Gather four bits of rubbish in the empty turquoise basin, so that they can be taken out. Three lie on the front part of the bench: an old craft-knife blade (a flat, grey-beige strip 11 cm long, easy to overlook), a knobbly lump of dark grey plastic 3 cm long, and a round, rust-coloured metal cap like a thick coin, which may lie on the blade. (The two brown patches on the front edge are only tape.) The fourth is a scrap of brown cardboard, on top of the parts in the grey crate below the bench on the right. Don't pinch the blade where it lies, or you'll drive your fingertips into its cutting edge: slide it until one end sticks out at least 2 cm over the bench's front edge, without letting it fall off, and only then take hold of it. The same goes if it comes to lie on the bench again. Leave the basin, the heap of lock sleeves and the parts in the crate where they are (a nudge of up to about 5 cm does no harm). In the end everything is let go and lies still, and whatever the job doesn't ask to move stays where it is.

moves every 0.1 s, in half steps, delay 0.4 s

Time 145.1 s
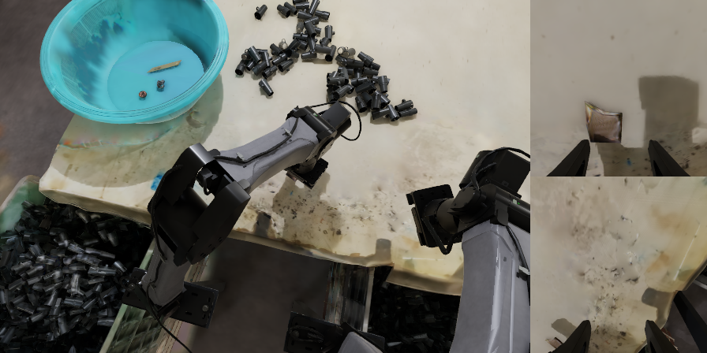C571 R579646281513597520521517404050 L521671312503600504580500440055

L490490509
L490490509
L491492506
L492496502
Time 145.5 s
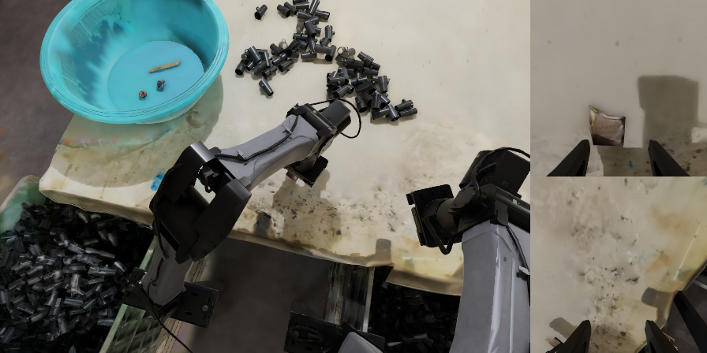C571 R579646281513597520521517404050 L521671313503600504580500441055

L496500499
hold
hold
hold
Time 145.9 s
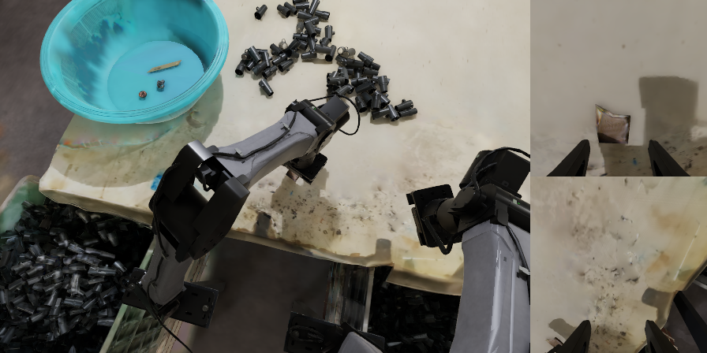C571 R579646281513597520521517404050 L520670314503600504580500440055

L499500506500490500500
L499504513500482498500
L499510513498478500500
L498518511496476501500
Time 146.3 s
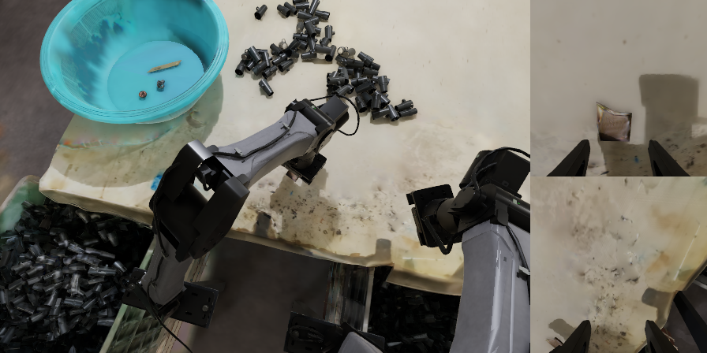C571 R579646281513597520521517404050 L520670314502600503580500439055

L501522506497480503500
L500522502497486503500
L500518498497490503500
L500514498498492500500
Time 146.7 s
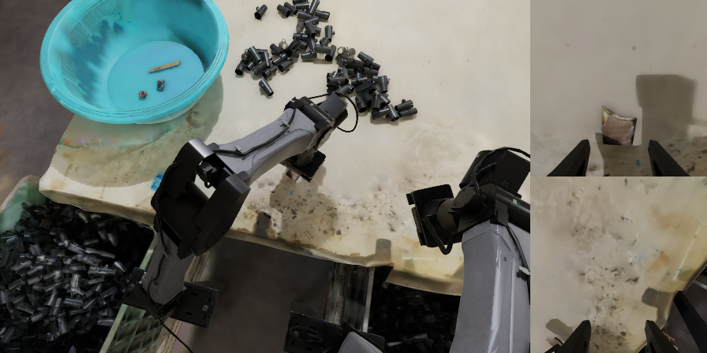C571 R579646281513597520521517404050 L519671316502600503582500443055

L500510498498492500500
L500512498498492500500
L500510498498494500495
L500510498498494500495
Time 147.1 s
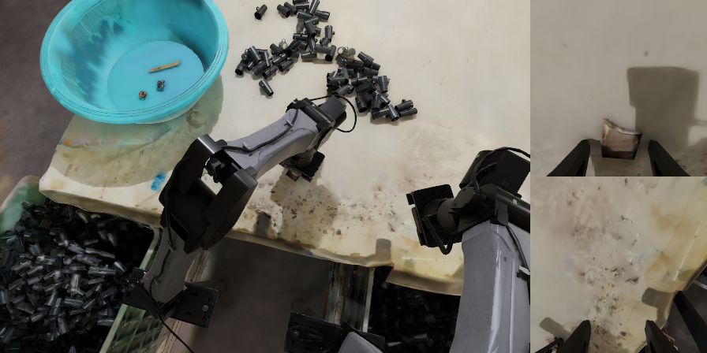C571 R579646281513597520521517404050 L519674316500600501585501447055

L500510498498494500490
L500510498498494500490
L498510499499494502490
L498510499500494502490
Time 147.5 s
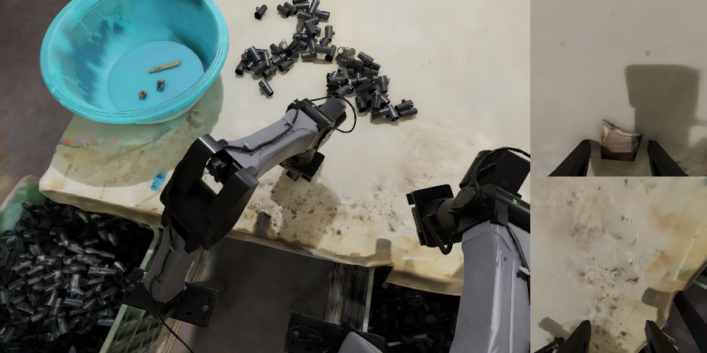C571 R579646281513597520521517404050 L519675316500600500585500447052

L498510499500494502490
L500510498498496500490
L499510496498498500490
L500508498498498500495
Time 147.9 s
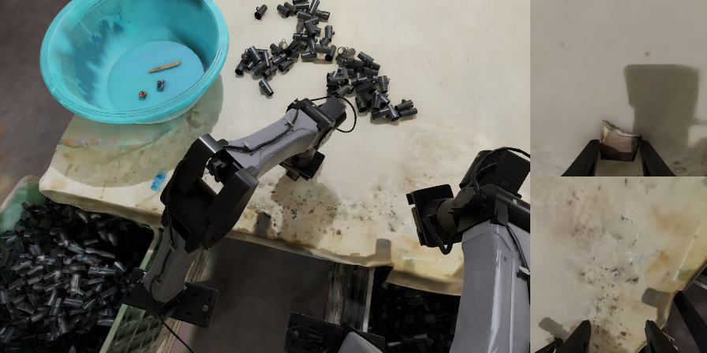C571 R579646281513597520521517404050 L519675316500600500585500447037

L498508499500500500495
L495474503505498495495
L489442507512496489505
L462412528523488484500
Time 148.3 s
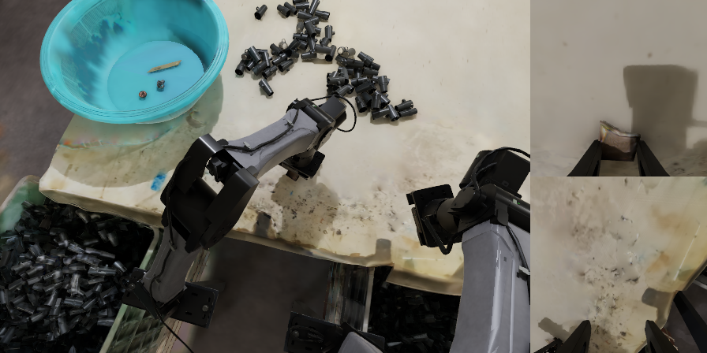C571 R579646281513597520521517404050 L519675316500600500586500449033

L436382551532480478500
L426356578542474471500
L457374570541482474500
L457382570542482477500
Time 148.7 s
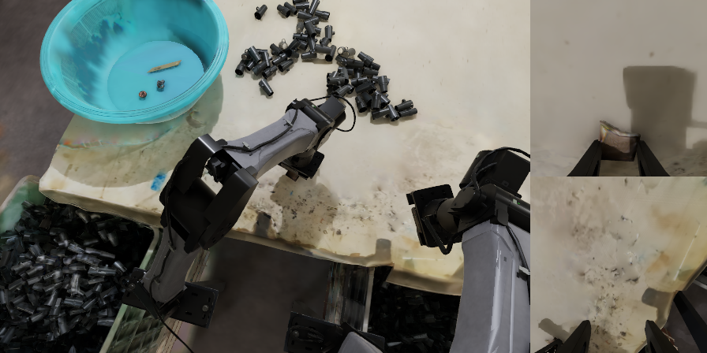C571 R579646281513597520521517404050 L518674316500600500587500450033

L447390571542482479500
L430380577544476479500
L415360591552472475500
L445378571547482480500
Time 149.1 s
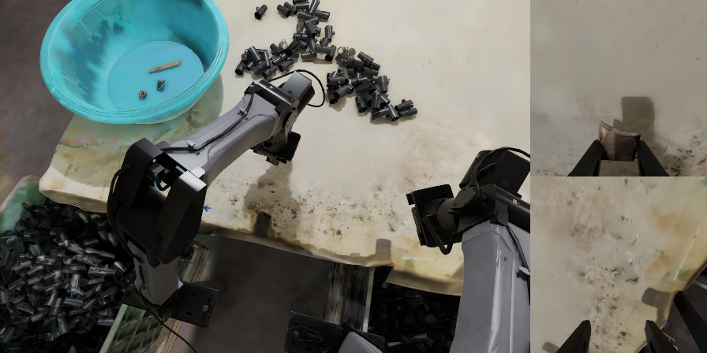C571 R579646281513597520521517404050 L505661323507599511593497463033

L448380566547484482500
L442382568545482483500
L426368578549478480500
L442380566545482483500
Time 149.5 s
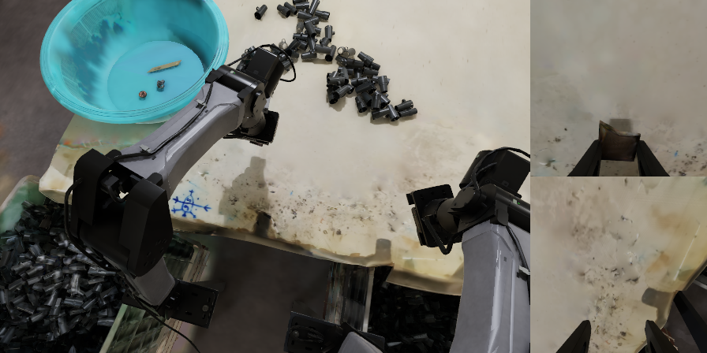C571 R579646281513597520521517404050 L493651333512596524597494476033

L460380557545488483500
L477380551543492483500
L490392542540496486500
L494398536536498489500
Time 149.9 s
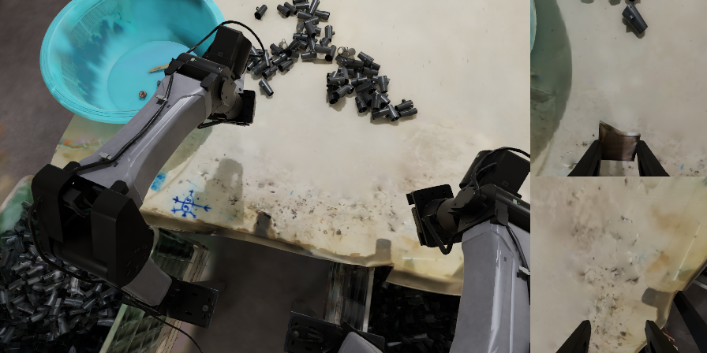C571 R579646281513597520521517404050 L482643341512592536599492488033

L505400530535500490500
L512402526535502490500
L512404524535502490500
L510406524533502490500
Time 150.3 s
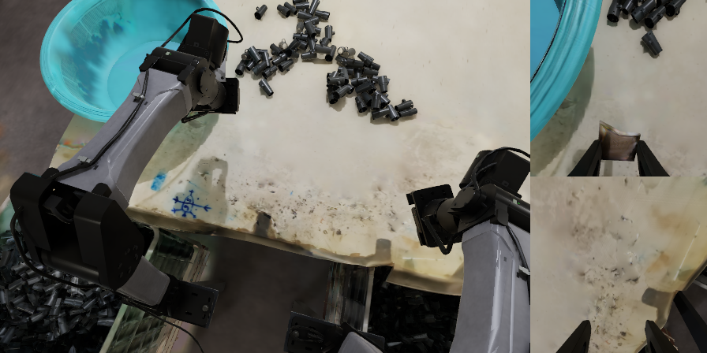C571 R579646281513597520521517404050 L476639345512590542599490493033

L509414520529502491500
L508436515521502493500
L506468507512502497500
L502496501
